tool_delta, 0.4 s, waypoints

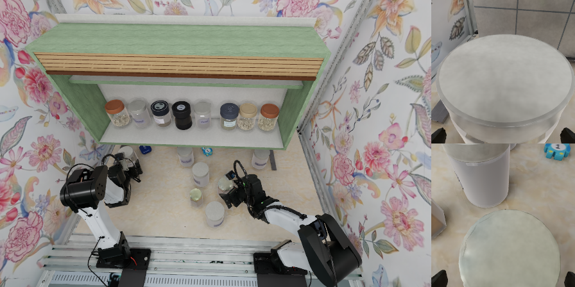R 60 811 393, -56 60 57, 72 1 69, 94. L -450 832 548, -20 28 94, 98 0 21, 94. Camera 891, 0 78 63, 100 0 0

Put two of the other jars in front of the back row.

R501503526499503501501 L499500530500503500501
